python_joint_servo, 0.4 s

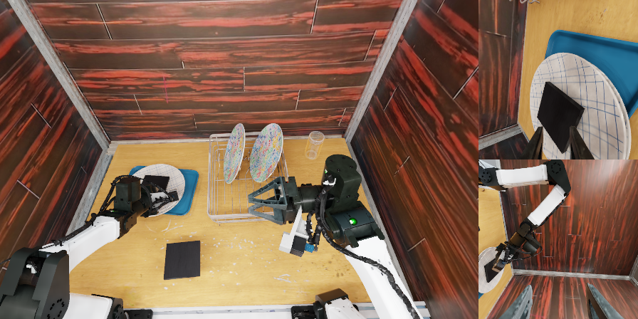R joints 13 55 61 -15 -79 -102, 164 -95 415, -6 100 -3, -6 3 100, 55. L joints -10 82 40 3 2 74, 389 236 119, 76 -16 -62, -65 -17 -75, 26. Camera -110 -69 898, 64 0 -77, -2 -100 -2
right.servo_j([0.235, 0.956, 1.072, -0.260, -1.387, -1.775])
right.gripper.move(0.055)
left.servo_j([-0.173, 1.431, 0.700, 0.059, 0.036, 1.291])
left.gripper.move(0.026)

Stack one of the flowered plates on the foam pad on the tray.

right.servo_j([0.376, 0.881, 0.874, -0.209, -1.149, -1.828])
right.gripper.move(0.056)
left.servo_j([-0.403, 1.437, 0.861, -0.126, -0.203, 0.873])
left.gripper.move(0.025)
